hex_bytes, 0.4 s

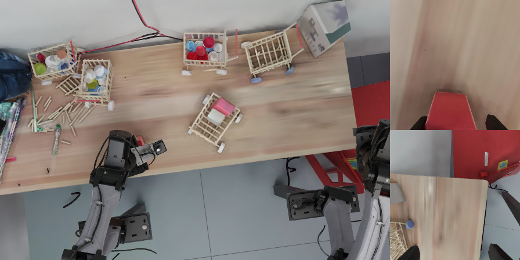R 448 1247 61, 19 91 35, 19 32 -93, 68. L -154 1429 46, 25 91 33, 37 23 -90, 57. Camera 1474, 1 100 7, 100 -1 0

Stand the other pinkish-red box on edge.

8008008008008008003FA7FA7FC8047F17FB7ED73D
